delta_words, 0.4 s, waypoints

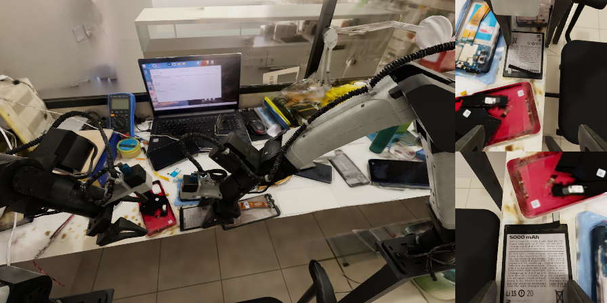R -59 469 289, -66 74 -14, -19 2 98, 59. L -187 406 247, 66 73 17, 27 -1 -96, 80. Camera 488, 0 67 75, 100 0 0

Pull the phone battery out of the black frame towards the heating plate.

R right 5 up 10 near 1 tipright 1 open 16 L close 1
